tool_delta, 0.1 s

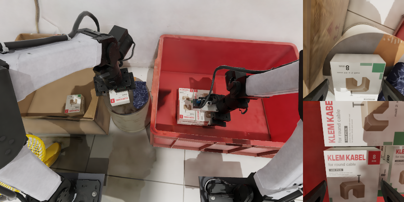R 247 651 244, -23 97 5, 9 -3 100, 84. L -121 519 284, -2 100 9, 97 0 24, 83. Camera 730, 0 90 43, 100 0 0

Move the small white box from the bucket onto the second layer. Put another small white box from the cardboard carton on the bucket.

R507514474493501498501 L506504471495507500501
